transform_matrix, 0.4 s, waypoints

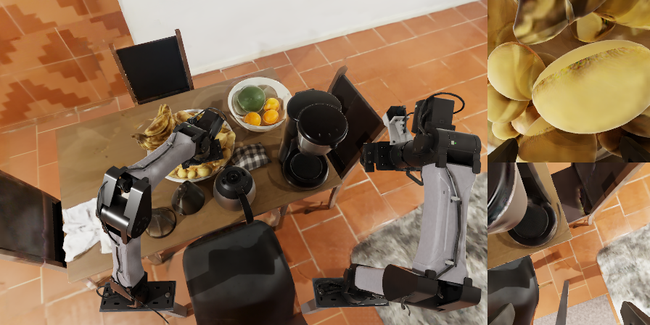R 274 -351 303, 45 2 -89, 1 -100 -2, 92. L 417 138 94, 36 10 -93, 27 -96 0, 88. Camera -103 4 934, 51 -1 -86, -2 -100 0
right matrix: 0.891 0.006 0.455 0.274 -0.003 -1.000 0.018 -0.351 0.455 -0.017 -0.891 0.303; gripper: 0.092
left matrix: 0.891 0.272 0.363 0.417 0.252 -0.962 0.102 0.138 0.377 0.001 -0.926 0.094; gripper: 0.088

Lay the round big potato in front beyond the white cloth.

left matrix: 0.901 0.264 0.344 0.414 0.241 -0.965 0.107 0.145 0.360 -0.013 -0.933 0.088; gripper: 0.087
